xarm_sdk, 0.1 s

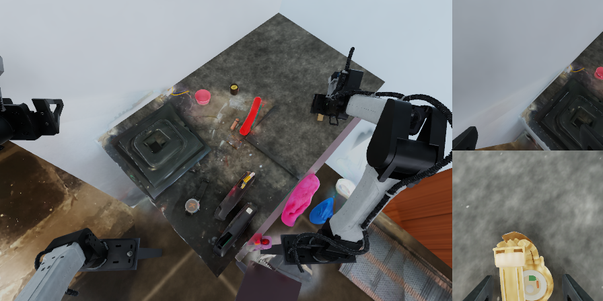R 492 -416 14, 55 -12 -83, -21 -98 0, 63. L 279 356 312, 84 0 -54, -1 -100 -1, 94. Camera 1 -2 704, 41 -6 -91, -3 -100 6
right.set_servo_cartesian([491.9, -416.4, 14.0, -179.9, -34.3, -12.1])
right.set_gripper_position(571)
left.set_servo_cartesian([278.7, 355.8, 311.6, -179.2, -57.6, -1.0])
left.set_gripper_position(850)

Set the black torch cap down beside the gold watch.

right.set_servo_cartesian([492.3, -416.3, 19.3, -179.9, -34.3, -12.1])
right.set_gripper_position(576)
left.set_servo_cartesian([278.7, 355.8, 311.8, -179.2, -57.6, -1.0])
